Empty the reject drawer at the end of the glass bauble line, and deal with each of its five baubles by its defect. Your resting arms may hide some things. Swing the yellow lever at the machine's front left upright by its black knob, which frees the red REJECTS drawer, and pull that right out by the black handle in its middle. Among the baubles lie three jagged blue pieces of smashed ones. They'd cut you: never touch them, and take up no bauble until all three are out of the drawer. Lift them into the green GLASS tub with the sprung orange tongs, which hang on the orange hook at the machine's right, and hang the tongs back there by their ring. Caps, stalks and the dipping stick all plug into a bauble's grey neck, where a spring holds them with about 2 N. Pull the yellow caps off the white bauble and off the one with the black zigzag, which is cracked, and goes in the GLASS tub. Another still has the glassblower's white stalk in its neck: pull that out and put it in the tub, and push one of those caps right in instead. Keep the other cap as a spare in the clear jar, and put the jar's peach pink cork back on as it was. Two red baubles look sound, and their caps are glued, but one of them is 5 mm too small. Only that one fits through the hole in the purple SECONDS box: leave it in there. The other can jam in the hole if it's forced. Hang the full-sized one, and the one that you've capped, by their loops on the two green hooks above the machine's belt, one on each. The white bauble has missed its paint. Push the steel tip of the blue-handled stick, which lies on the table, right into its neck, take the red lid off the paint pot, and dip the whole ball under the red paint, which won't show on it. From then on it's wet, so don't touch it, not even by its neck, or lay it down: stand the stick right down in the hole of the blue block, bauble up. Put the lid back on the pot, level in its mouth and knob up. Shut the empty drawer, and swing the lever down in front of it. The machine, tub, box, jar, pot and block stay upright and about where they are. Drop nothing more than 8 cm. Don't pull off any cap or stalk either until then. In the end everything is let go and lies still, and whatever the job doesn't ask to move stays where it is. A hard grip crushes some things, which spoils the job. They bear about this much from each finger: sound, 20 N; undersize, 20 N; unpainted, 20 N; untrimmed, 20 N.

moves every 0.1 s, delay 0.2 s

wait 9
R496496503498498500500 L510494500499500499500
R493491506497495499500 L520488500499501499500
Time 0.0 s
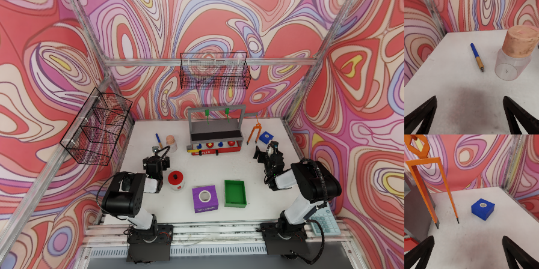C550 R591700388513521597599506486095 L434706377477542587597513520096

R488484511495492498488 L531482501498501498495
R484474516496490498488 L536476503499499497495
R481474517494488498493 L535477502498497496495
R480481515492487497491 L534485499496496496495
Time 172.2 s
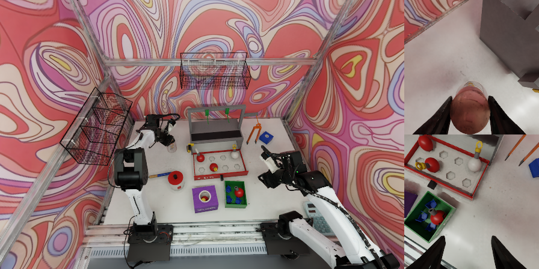C550 R573684336472582550587500550064 L452697404531582549581505442051

L501514497484499501500
L501525490483499501500
L500525489486499501500
L500518490491499501500
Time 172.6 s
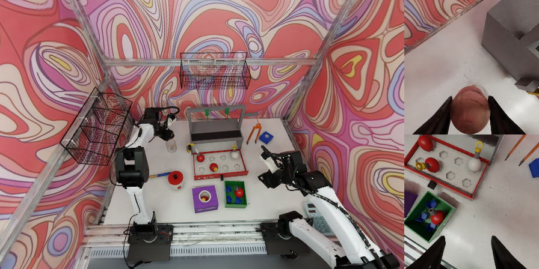C550 R573684336472582550587500550064 L452691408531583547581503442051

L500512495494499501500
L500510497496499501500
L500510498496499501500
L500509499497499501500
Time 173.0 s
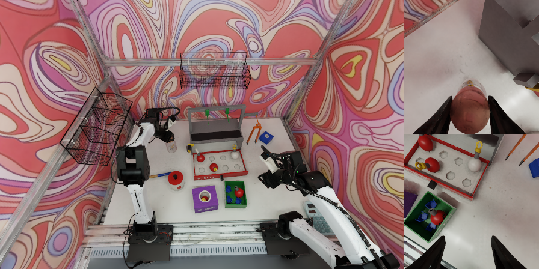C550 R573684336472582550587500550064 L452694406531586541581499442051

L499507500
L499504500
hold
hold
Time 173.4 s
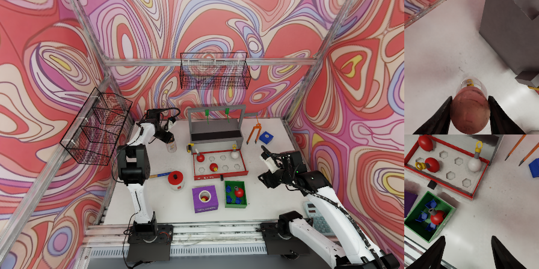C550 R573684336472582550587500550064 L452697405529588538582498442051

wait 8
L502498501
L503498501
L503498501
L503499500
L503500500
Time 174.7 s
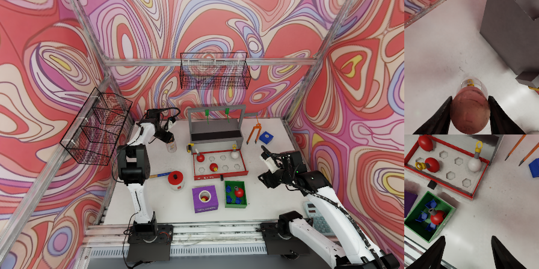C550 R573684336472582550587500550064 L452697405529587539582498443051

L502500500
hold
hold
hold
hold
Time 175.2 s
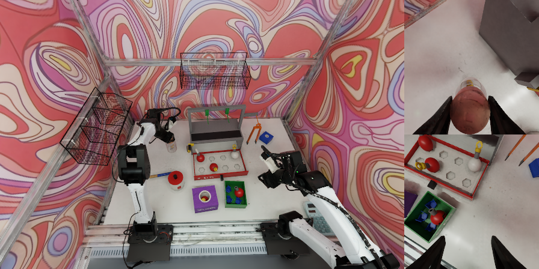C550 R573684336472582550587500550064 L453697406529587539582498442051

L501502500
L501505500
L501505500
L500505499
L500506498
L500506498
L500506497499500500521
L500506497499500500521
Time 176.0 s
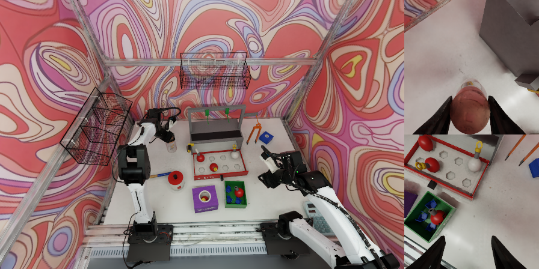C550 R573684336472582550587500550064 L453696406529587540582499442051

L500506497498500500512
L500505497
L500503498
L500503498
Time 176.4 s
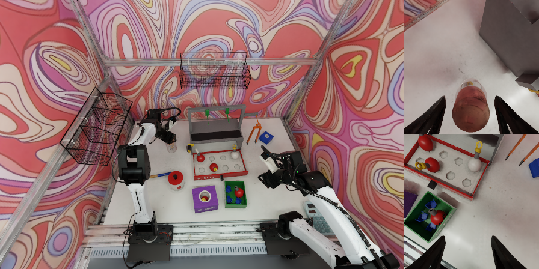C550 R573684336472582550587500550064 L453697406529587540582499442071

L500503498
L500503498
L500503498
L499502498
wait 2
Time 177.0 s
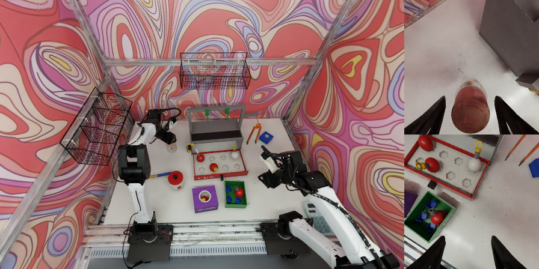C550 R573684336472582550587500550064 L453698406529587539582498442071

hold
hold
L500500500503500498500
L499500499506500497500
L499498500512500493500
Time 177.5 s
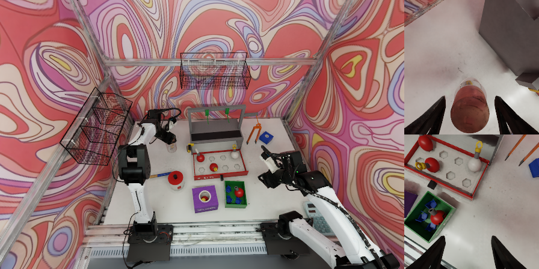C550 R573684336472582550587500550064 L453699405529588538582498442071

L500487504519500490500
L500474510522500489500
L500466517523500490500
L501465520520501493500
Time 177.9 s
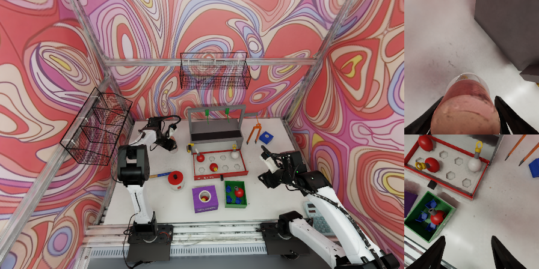C550 R573684336472582550587500550064 L453707400533587538582495443071

L501469516515501495500
L501472513512501496500
L500474509510501497500
L499475508509500497500
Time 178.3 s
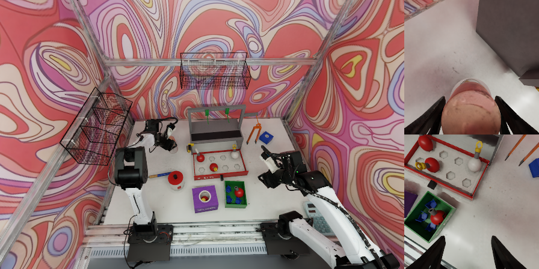C550 R573684336472582550587500550064 L453705402536580547582497442071

L499478506507500498500
L499485504505500499500
L500495502
hold
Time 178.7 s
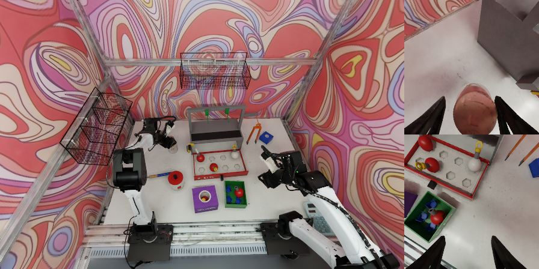C550 R573684336472582550587500550064 L453698404538575554581500442071

L500503499
L499503499
L499503499
L499503499
L499503499
L500503499
L500503499
L500502499
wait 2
L500502500499500500495
L500502500499500500495
L500501500499500500495
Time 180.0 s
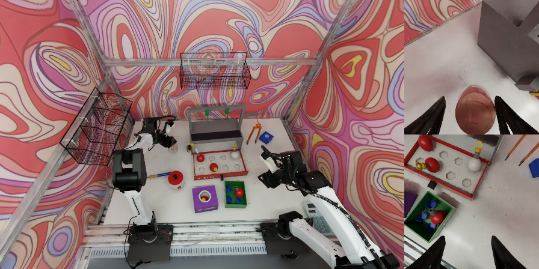C550 R573684336472582550587500550064 L453698405539575554581500442070

L500502500499500500495
L500501500499500500495
L500501500499500500495
L500501501500500500495
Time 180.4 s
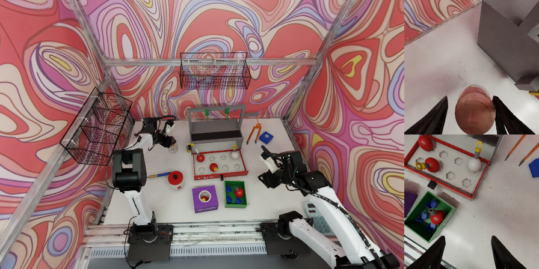C550 R573684336472582550587500550064 L453698404539575554581500442062

L500500501500500500495
L499500502500500500495
L500500502500500500495
L500500502500500500495
